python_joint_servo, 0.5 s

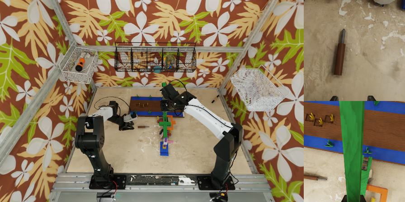R joints 40 107 107 -58 12 28, 382 -26 214, 51 17 -84, 17 -98 -9, 10. L joints 1 106 67 -50 44 81, 324 193 61, 1 -69 -72, -98 -13 11, 32. Camera -109 64 874, 63 0 -78, 0 -100 1
right.servo_j([0.695, 1.864, 1.860, -1.009, 0.202, 0.495])
right.gripper.move(0.010)
left.servo_j([0.020, 1.847, 1.162, -0.875, 0.765, 1.411])
left.gripper.move(0.032)

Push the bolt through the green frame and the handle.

right.servo_j([0.722, 2.014, 2.053, -1.209, 0.329, 0.698])
right.gripper.move(0.000)
left.servo_j([0.104, 2.021, 1.199, -0.900, 1.042, 1.700])
left.gripper.move(0.033)
